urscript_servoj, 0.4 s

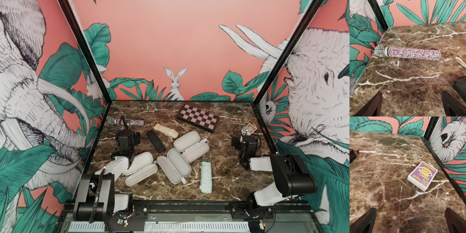R joints 3 88 22 40 22 -3, 373 -352 73, 83 -35 -43, -28 -93 22, 93. L joints -1 74 28 19 -16 5, 371 343 121, 85 26 -45, 19 -96 -19, 81. Camera -129 87 894, 63 -2 -78, 0 -100 2
servoj([0.0440, 1.5430, 0.3822, 0.7042, 0.3858, -0.0506]) # right
rq_move(0) # right
servoj([-0.0195, 1.2973, 0.4847, 0.3360, -0.2875, 0.0843]) # left
rq_move(33) # left

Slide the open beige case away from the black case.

servoj([0.1248, 1.2015, 0.8926, -0.8433, -0.1183, -0.1626]) # left
rq_move(101) # left
